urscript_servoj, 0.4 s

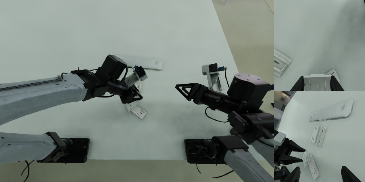R joints 4 44 19 -12 -40 29, 231 -183 144, 56 69 -46, 21 -66 -73, 65. L joints -42 94 50 -12 31 7, 223 -6 84, 1 -69 -72, -85 -38 35, 40. Camera 53 -2 564, 36 1 -93, 1 -100 0
servoj([0.0726, 0.7682, 0.3266, -0.2080, -0.6966, 0.5006]) # right
rq_move(79) # right
servoj([-0.7334, 1.6404, 0.8645, -0.2109, 0.5356, 0.1165]) # left
rq_move(148) # left

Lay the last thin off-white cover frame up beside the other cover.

servoj([0.2324, 1.3385, 0.3296, 0.7453, -1.0413, 0.9613]) # right
rq_move(77) # right
servoj([-0.5151, 1.6659, 0.6830, 0.6058, 0.9410, -0.7226]) # left
rq_move(180) # left
